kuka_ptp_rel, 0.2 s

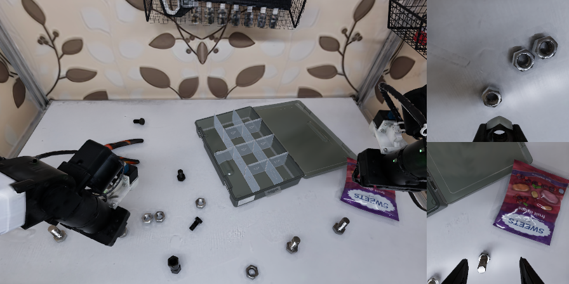R joints -8 74 58 -50 1 0, 296 -345 142, 40 -6 -91, -14 -99 0, 50. L joints -29 80 48 -46 -3 -4, 239 184 63, 20 -7 -98, -40 -91 -2, 23. Camera 10 -13 571, 68 -2 -74, -3 -100 0

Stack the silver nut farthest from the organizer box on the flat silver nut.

R: GRIP(49.4)
L: PTP_REL {A1 1.17, A2 0.84, A3 -0.04, A4 0.68, A5 0.51, A6 0.87}
L: GRIP(11.0)
